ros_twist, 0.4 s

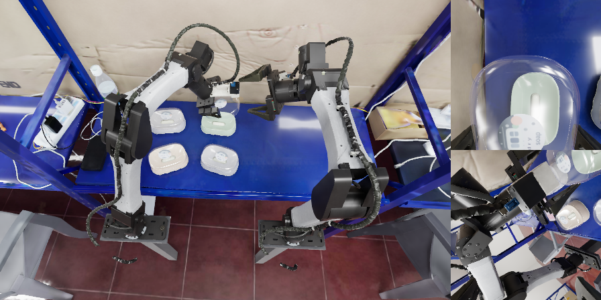R 308 -82 304, 21 87 -44, -43 -33 -84, 92. L 405 1 140, 14 -48 -86, -98 3 -18, 88. Camera -164 -28 848, 48 0 -88, 4 -100 2

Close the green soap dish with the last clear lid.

right_twist: {linear: {x: 0.000, y: 0.000, z: -0.001}, angular: {x: 0.00, y: 0.00, z: 0.01}}
right_gripper: {position: 0.093}
left_twist: {linear: {x: 0.022, y: -0.008, z: -0.055}, angular: {x: 0.26, y: 0.13, z: -0.01}}
left_gripper: {position: 0.077}
